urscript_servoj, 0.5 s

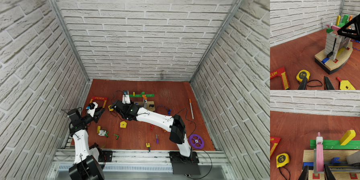R joints 66 120 110 -42 50 41, 333 109 222, 85 4 -52, 8 -100 5, 25. L joints 32 52 29 -12 68 33, 267 287 209, 75 -63 -22, -64 -77 0, 26. Camera -107 56 915, 62 -1 -79, 1 -100 2
servoj([1.1438, 2.0870, 1.9136, -0.7400, 0.8759, 0.7218]) # right
rq_move(185) # right
servoj([0.5646, 0.9022, 0.5010, -0.2154, 1.1893, 0.5823]) # left
rq_move(183) # left

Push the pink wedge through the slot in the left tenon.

servoj([1.1732, 2.0358, 1.8658, -0.7567, 0.9033, 0.7779]) # right
rq_move(184) # right
